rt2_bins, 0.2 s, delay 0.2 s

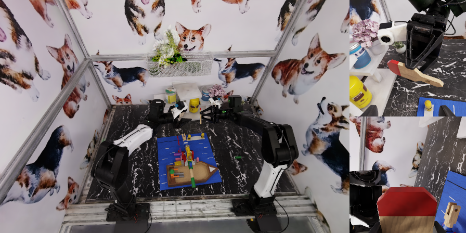R 422 -93 229, 14 98 -17, 21 -20 -96, 43. L 391 0 267, 35 -91 -23, -93 -31 -20, 60. Camera -145 74 863, 66 -1 -75, -3 -100 -2

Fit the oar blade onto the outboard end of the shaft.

0 128 128 128 128 128 128 255 135 127 128 124 102 120 86
